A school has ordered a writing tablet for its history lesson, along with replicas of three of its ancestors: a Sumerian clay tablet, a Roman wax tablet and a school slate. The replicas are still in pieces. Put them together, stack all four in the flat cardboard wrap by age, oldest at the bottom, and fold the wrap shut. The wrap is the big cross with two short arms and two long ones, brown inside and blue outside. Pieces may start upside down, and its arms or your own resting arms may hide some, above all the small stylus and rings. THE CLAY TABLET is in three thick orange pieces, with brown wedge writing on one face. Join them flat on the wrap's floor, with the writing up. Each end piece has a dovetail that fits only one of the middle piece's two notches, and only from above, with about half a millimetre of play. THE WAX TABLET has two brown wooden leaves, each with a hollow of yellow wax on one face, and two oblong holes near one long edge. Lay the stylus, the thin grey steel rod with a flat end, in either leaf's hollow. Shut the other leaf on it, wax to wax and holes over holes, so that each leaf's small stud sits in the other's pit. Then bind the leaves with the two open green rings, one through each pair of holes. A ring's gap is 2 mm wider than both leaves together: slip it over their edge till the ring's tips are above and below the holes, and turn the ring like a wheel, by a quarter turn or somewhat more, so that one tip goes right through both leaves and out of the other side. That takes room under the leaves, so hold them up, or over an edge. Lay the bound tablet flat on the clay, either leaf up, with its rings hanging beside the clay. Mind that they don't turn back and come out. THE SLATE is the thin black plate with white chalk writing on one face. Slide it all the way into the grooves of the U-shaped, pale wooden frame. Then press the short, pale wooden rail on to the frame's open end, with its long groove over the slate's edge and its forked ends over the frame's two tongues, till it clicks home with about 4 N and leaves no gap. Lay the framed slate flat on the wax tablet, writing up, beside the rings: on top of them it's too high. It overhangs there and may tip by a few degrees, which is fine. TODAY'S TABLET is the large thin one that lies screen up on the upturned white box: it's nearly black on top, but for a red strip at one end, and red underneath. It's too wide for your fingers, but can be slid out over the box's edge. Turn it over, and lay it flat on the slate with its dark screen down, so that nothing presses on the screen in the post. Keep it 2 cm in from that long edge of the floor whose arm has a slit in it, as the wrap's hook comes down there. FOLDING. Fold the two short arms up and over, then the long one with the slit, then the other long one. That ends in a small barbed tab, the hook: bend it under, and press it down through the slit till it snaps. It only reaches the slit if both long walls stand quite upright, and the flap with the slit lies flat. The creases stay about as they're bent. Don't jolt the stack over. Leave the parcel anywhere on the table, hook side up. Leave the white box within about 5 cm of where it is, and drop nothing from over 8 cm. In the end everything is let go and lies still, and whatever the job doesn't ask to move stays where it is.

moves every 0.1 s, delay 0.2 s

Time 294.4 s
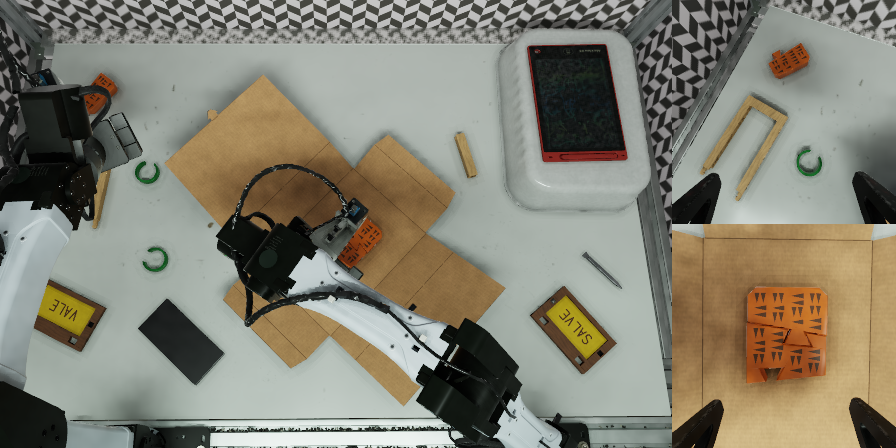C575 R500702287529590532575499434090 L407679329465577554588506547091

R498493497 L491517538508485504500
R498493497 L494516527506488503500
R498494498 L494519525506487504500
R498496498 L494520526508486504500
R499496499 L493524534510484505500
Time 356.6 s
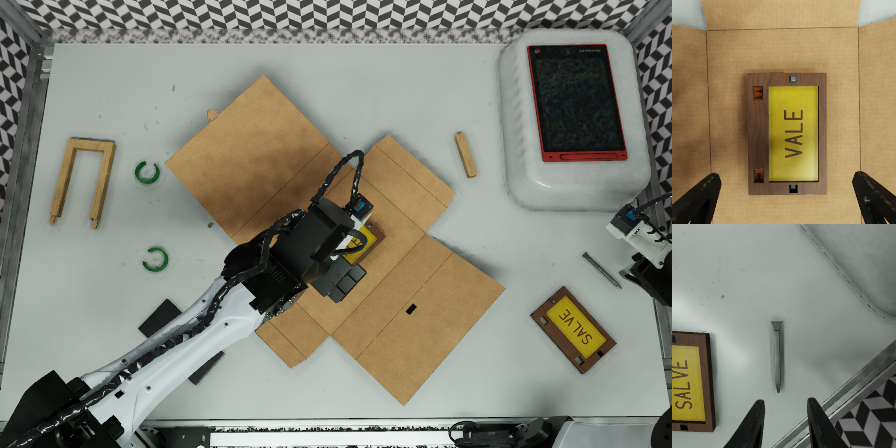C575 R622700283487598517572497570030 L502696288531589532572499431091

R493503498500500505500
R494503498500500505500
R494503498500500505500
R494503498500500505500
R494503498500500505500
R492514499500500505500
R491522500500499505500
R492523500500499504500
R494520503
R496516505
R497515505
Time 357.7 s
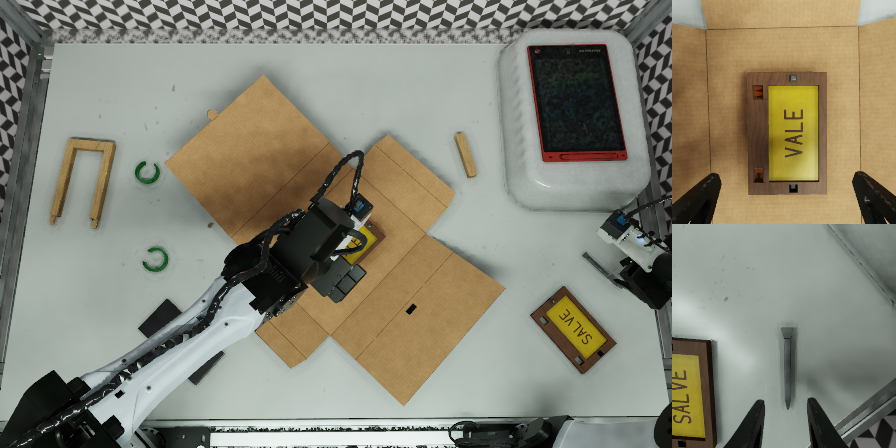C575 R620706282483597515572501570030 L502696288531589532572499431091

R497514504
R497510504
R496509504
R495509503
R494511502
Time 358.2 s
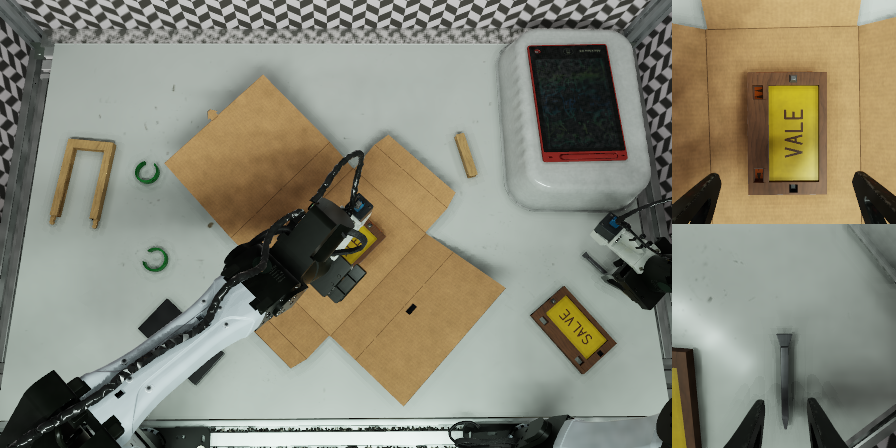C575 R620711283484597517572500570030 L502696288531589532572499431091

R494512502
R494508503
R495505503
R495502503
R494502502
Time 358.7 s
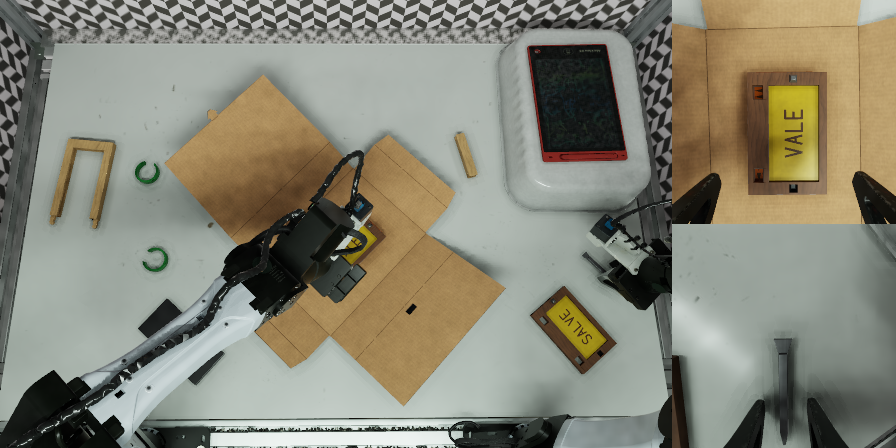C575 R620714283484597517572499570030 L502696288531589532572499431091

R494502501
R494502501
R494502501
R494502501
R494502501
R494502501
R496502500
R498501500
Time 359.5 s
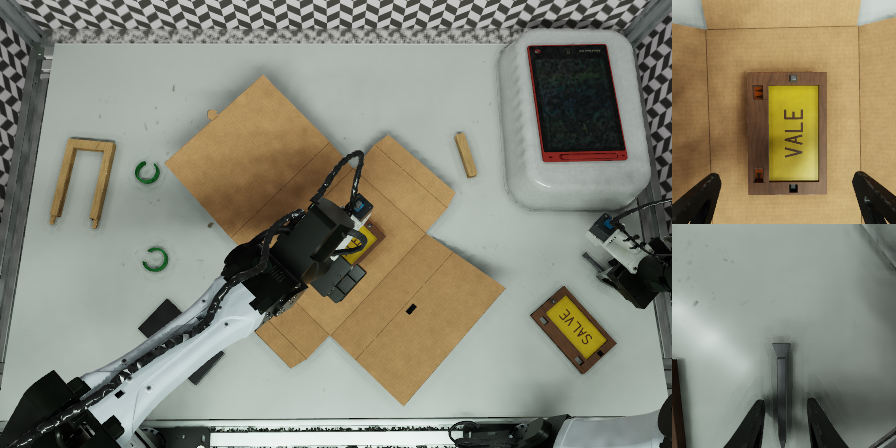C575 R619714284483597517571500570030 L502696288531589532572499431091

hold
hold
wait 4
R499501499500500500470
R499501499500500500470
R499501498499500500489
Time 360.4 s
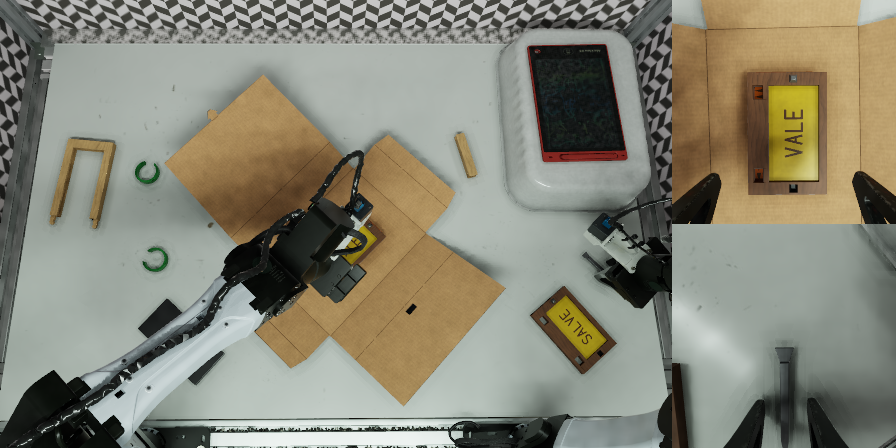C575 R619714284483597518572500570012 L502696288531589532572499431091

R498501497499500500495
R498501497499500501495
R498501497499500500495
R498501497
R498501497
R498501497
R498501497
R498501497
R498501497
R498501498
R498501497
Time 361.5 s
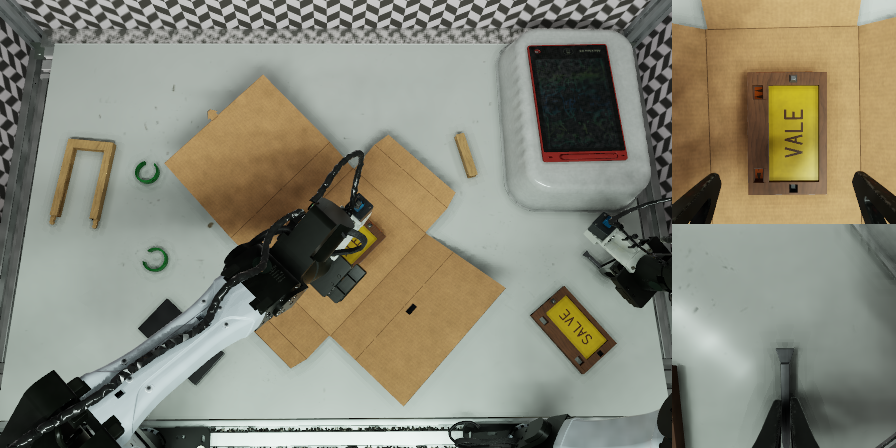C575 R619714284484597519572499570006 L502696288531589532572499431091

R498501498
R498501497
R498501497
R498501498
R498501498
R498493498 L487494506500497500500
R498485497 L474489512500493500500
R498479497 L466485516500491499500
R495466500500503500495 L461481514501490499500
R493453505502505498495 L461482510501490499500
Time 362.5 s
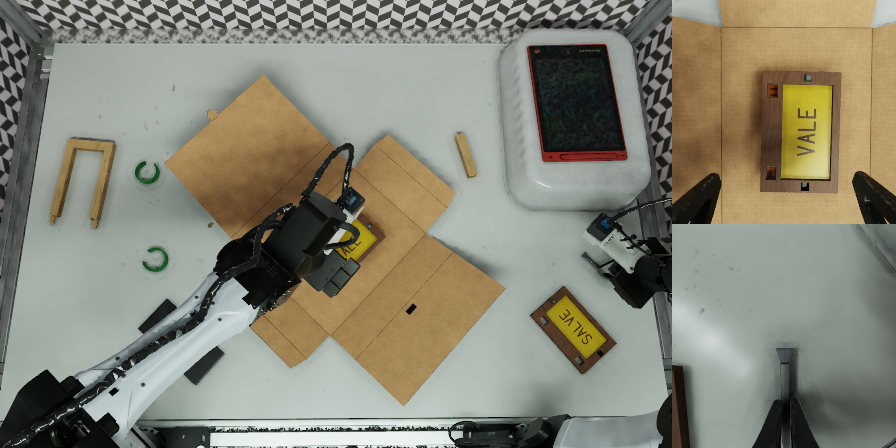C575 R618714283482597516571502570006 L496695292530589535577499436091

R492446509504507496495 L462484507500491500500
R483454511504511495495 L461485505499491500500
R474467509503516495495 L460486505499490500500
R469477508503519496495 L460487502499491500500
R469483507502522497495 L460487500499490500500
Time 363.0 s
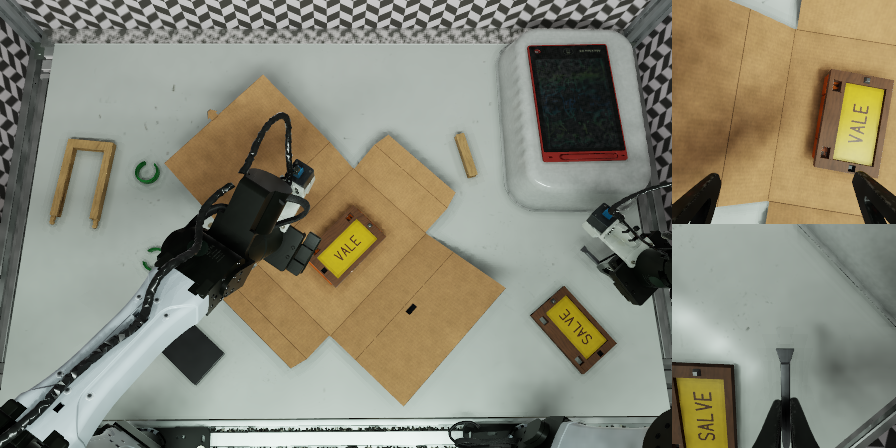C575 R609701285484597519576500565006 L480688298526587541585500448091

R473483512504524497495 L459486499499490500500
R476482516505524497495 L461487498499491500500
R475481518505525498495 L459488496500490500500
R474480519505526498495 L459488494499490500500
R475480519505525499495 L461489493499491500500
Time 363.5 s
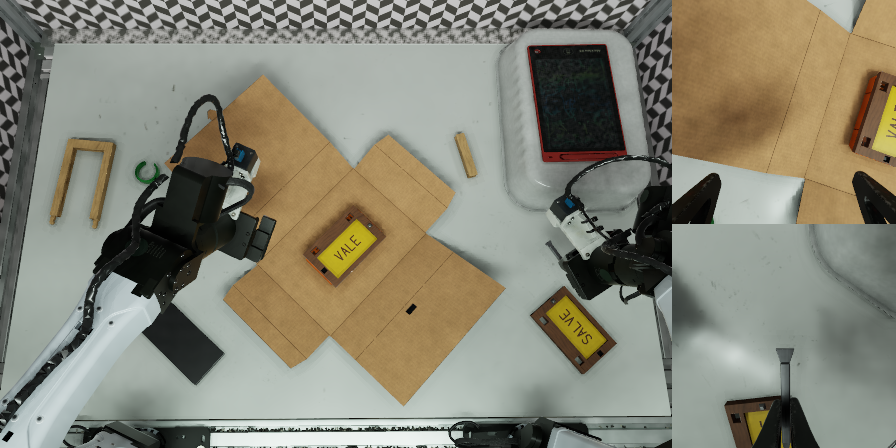C575 R592699285488598518587502549006 L463682300519586547593500462091

R474478520504525499495 L461488492500490500500
R474476522504526499495 L460489489499490500500
R474474523504525499495 L462490487499490500500
R472474525504525499495 L461490486499490500500
R471478523502526499495 L462491484499490500500
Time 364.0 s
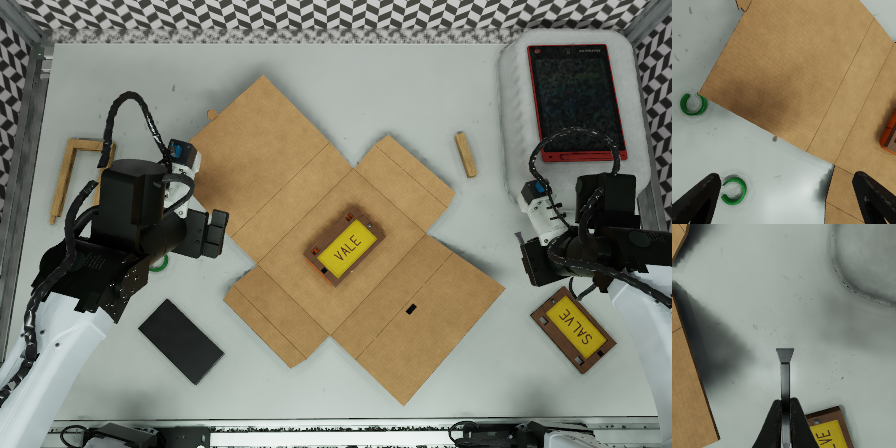C575 R577695288491598518596503527006 L446676299512585551598500478091

R470480522501525499495 L463492483499490500500
R469481521502526498495 L477495487499494500500
R468481520502526498495 L491499491
R467481520502525498495 L500503494
R466482519502525497495 L501504495
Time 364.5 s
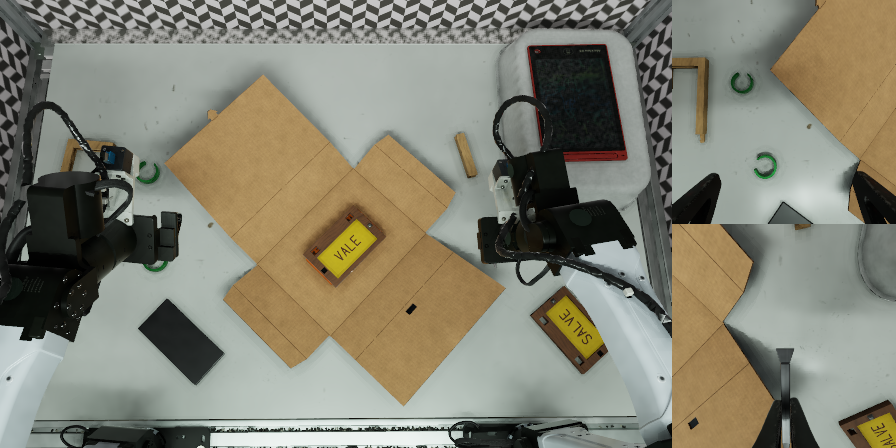C575 R560692292495599515600504504006 L433672295504584554600500492091

R465484518503525497495 L502503496
R464486516503525496495 L502502496
R478487514504520497495 L502502496
R479488513505520496495 L502502497
R476490511505521496495 L502502497
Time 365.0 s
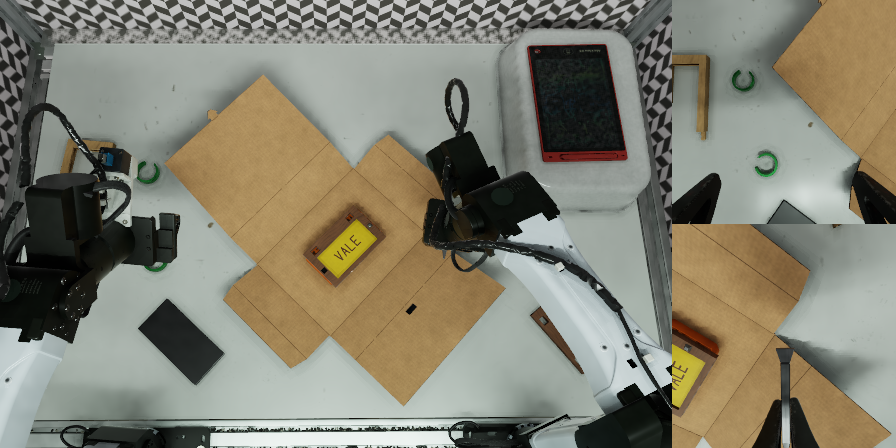C575 R542690294501599512598502482006 L433673295504585553600500492091

R467490513506522496495 L502502497
R474491512506517497495 L502502497
R476492510506518497495 L502501497
R475493509507520496495 L501501497
R467495509508521496495 L501501498
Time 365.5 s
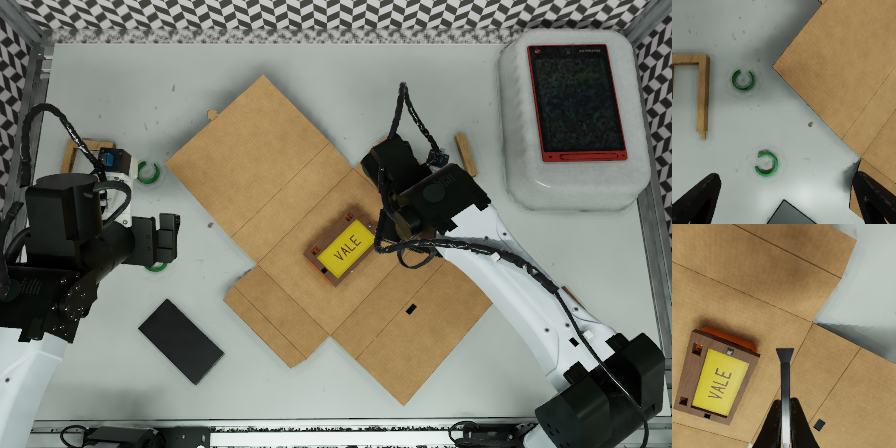C575 R529691293506599510593498464006 L433673294504585553600500492091

R475495508507516497495 L502500498
R477497505508517497495 L502500499
R479497506508518497495 L502500499
R476497508509519497495
R476498507509515498495
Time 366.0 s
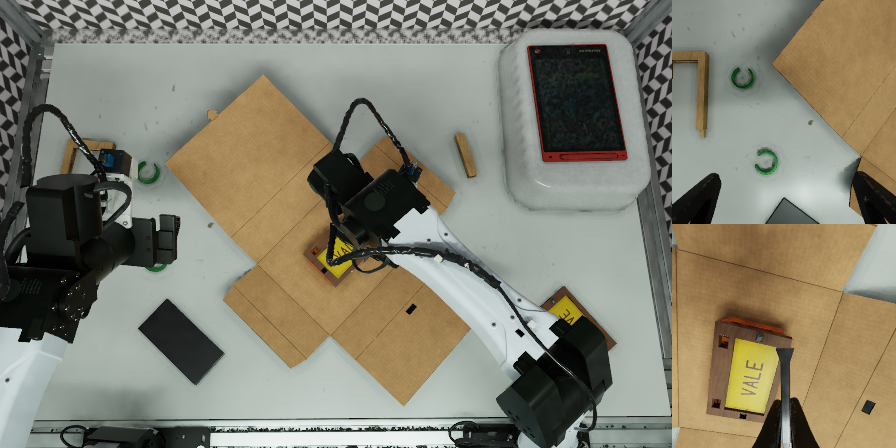C575 R517694291511599511585496447006 L433673294504585552600500492091

R485501507508513498495
R494502509508511498495
R497502512508509498495
R497502512508507499495
R496503512507505499495
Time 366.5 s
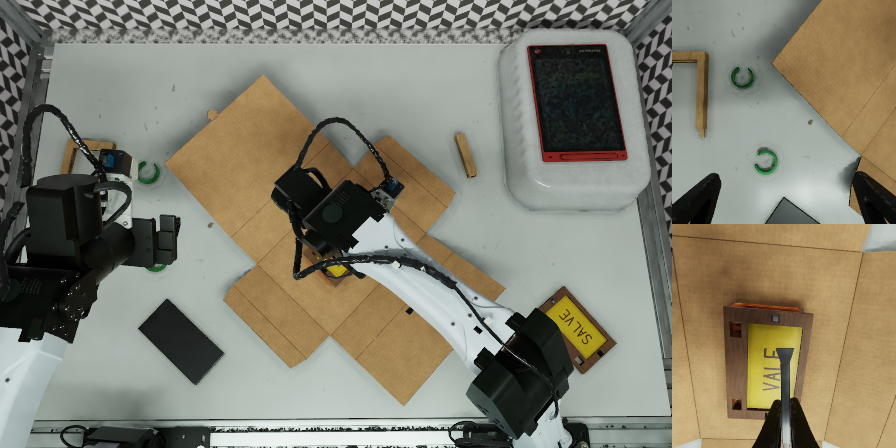C575 R509698289514598511577497436006 L433673294505585552600500492091

R496503512507504499495
R497504512507503498495
R497504512507503498495
R497504512506503498495
R499502512506502498495
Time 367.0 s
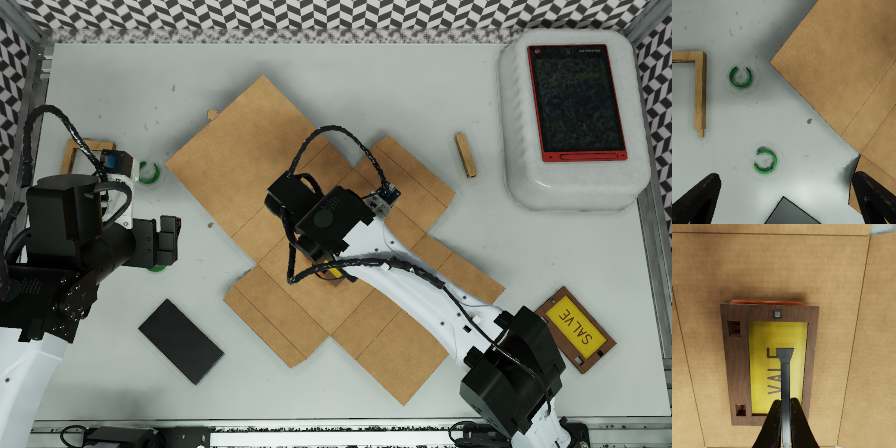C575 R507701288514598513574498433006 L433673294505585552600500491091

R500499513506502499495
R501495513506501499495
R501495513506501499495
R502495512506501499495
R502495512506501499495
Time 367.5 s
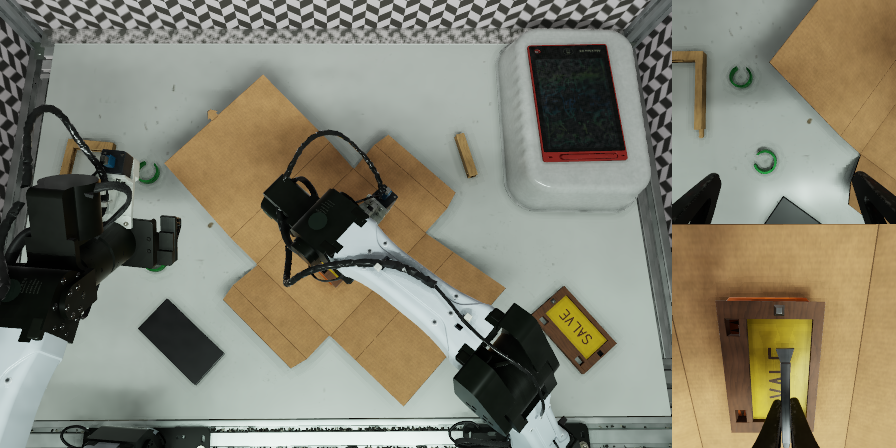C575 R506702288515598512573498432006 L433673294505585552600500491091

R502495512506501499495
R502493512506500499495
R502493513506500499495
R502493512506500499495
R502493512506500499495
R502493512506500499495
R502492513506500499495
R501492513506500499495
R501492512505500499495
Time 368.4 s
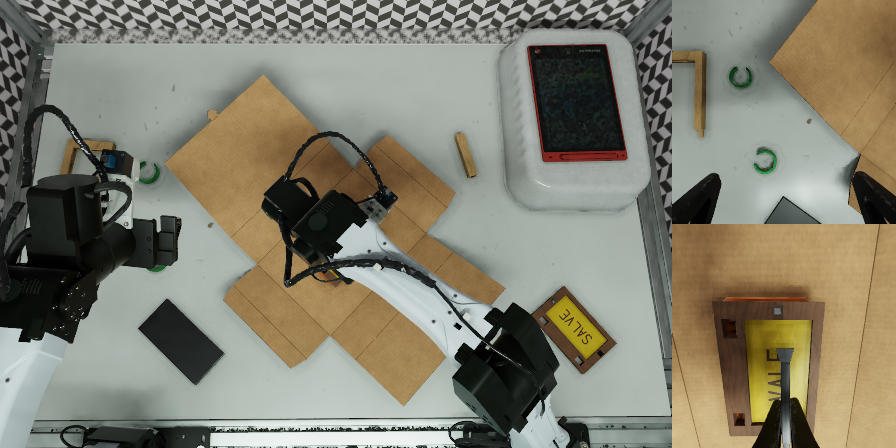C575 R507703289515598513573498432006 L433673294505585552600500491091

R501492511505500499495
R501497510505501500495
R501502509505501500495
R501505509504501500495
R501505508504502500495
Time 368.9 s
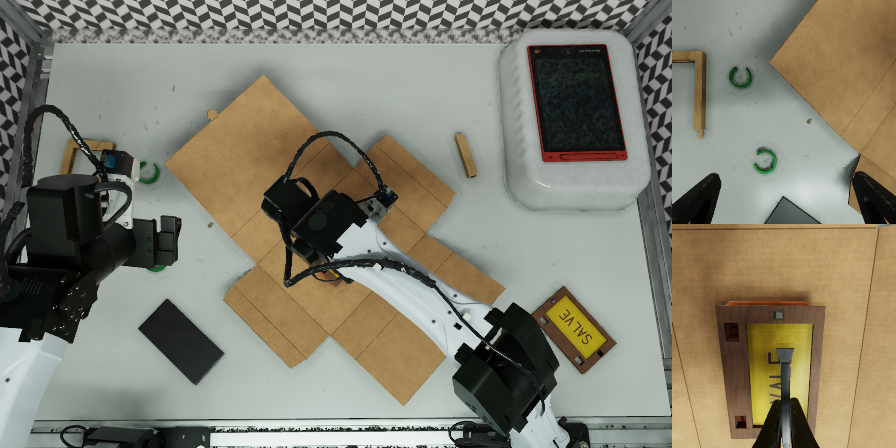C575 R507704289515598514573498432006 L433673294505585552600500491091

R500502509505502500495
R501503509504502500495
R501503509504501500495
R500503509504501500495
R501504509504501500495
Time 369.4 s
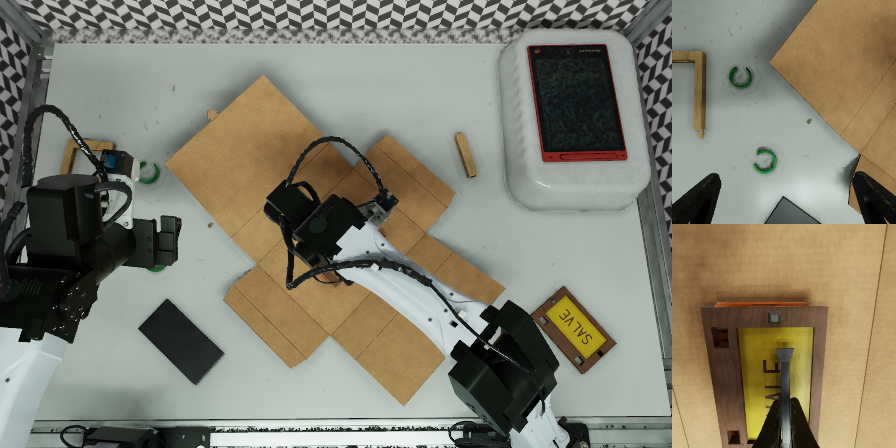C575 R507707289515598514572498431006 L433673294505585552600500491091

R500501509504501500495
R501500509504501499495
R501499509504501499495
R501499509504500499495
R501499509503500499495
R501499509503500499495
R501499509503500499495
R501499508503500499495
R501499509503500499495
R501499508503500500495
R500499508503500500495
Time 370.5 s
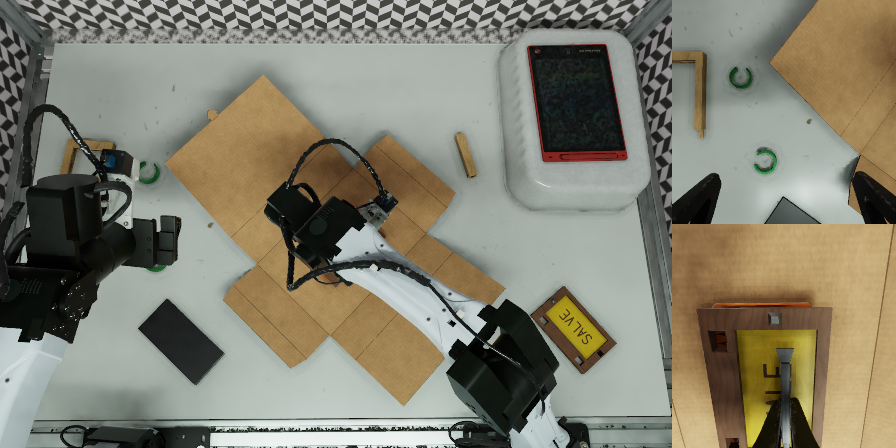C575 R507708289516598515572499431006 L433673294505585552600500491091

R501499507
R501499507
R502499506
R502499506
R502499506
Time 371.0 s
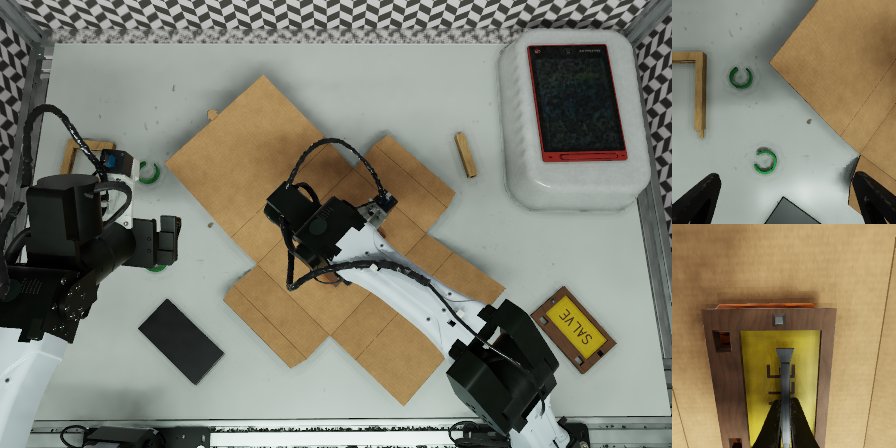C575 R507708290515598516572500431006 L433673294505585552600500491091

R502499506
R502499506
R502499505
R502499503
R501500502
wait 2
R500500500500500499514
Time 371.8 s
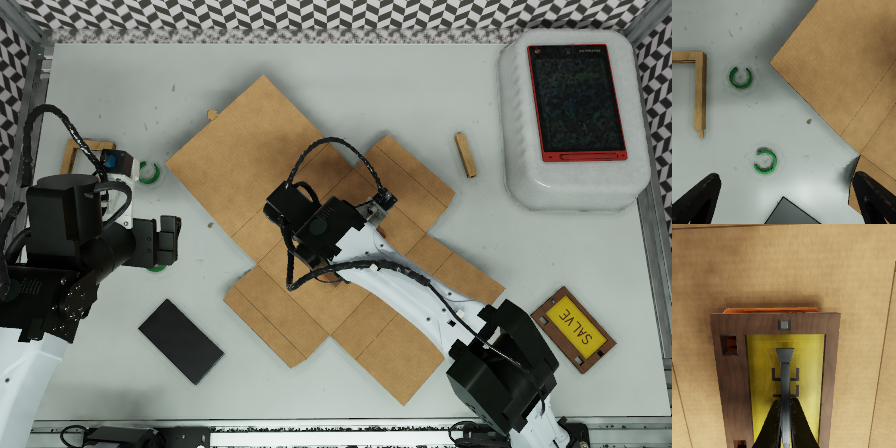C575 R507708291515597517572501431006 L433673294505585552600500491091

R500500500500500499511
R500500500500500499509
hold
hold
hold
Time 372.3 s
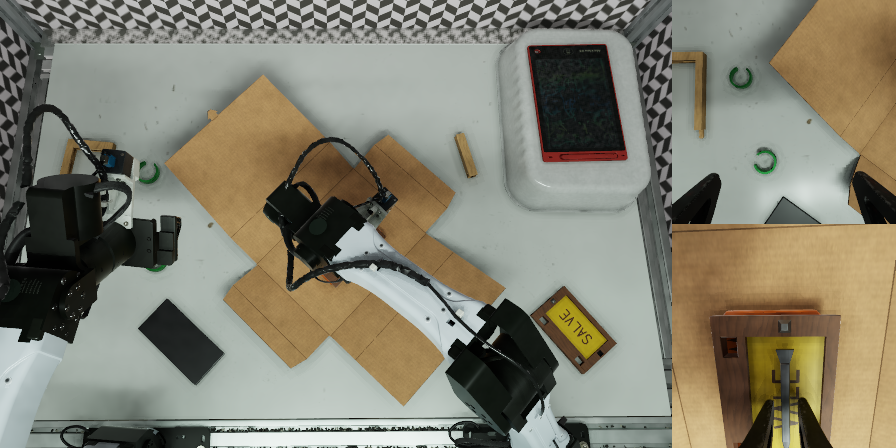C575 R507708291516597518572501431017 L433673294505585552600500491091

hold
hold
hold
hold
hold
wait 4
